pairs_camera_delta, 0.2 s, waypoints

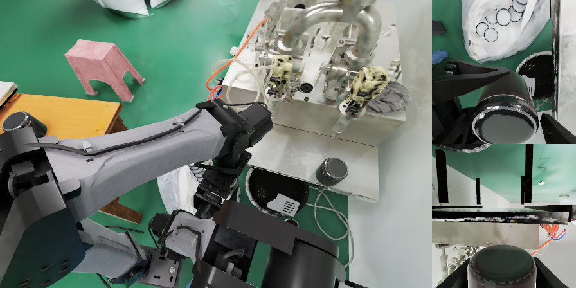R 27 115 568, 46 -58 67, -88 -37 29, 62. L 30 89 528, 7 49 87, 53 -76 38, 80. Camera 582, -8 -49 -87

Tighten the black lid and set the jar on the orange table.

R: position x=+2 y=+2 z=+2 rotation rx=-0.5 ry=+0.5 rz=-0.2 grip=-16 | L: rotation rx=+0.0 ry=+0.1 rz=+0.1
